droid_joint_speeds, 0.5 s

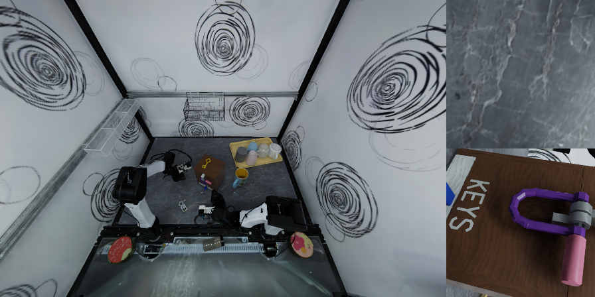R joints 82 86 22 38 56 -73, 184 -15 122, 89 38 -24, 18 18 97, 31. L joints -5 106 60 -31 18 52, 352 220 18, 19 -33 -92, -86 -51 1, 39. Camera -121 -57 892, 64 -1 -77, -1 -100 1

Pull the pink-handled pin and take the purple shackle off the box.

[0.00, 0.03, 0.01, 0.06, 0.00, -0.03, 0.68, 0.08, -0.51, -0.43, 0.23, 0.47, -0.09, 0.77]
